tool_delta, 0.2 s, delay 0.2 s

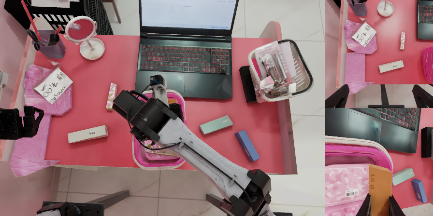R 12 682 181, 29 87 40, 94 -34 5, 25. L -356 537 143, 3 87 49, 100 -2 -3, 95. Camera 844, -3 96 28, 100 3 0

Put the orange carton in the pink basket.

R493498515502498499496
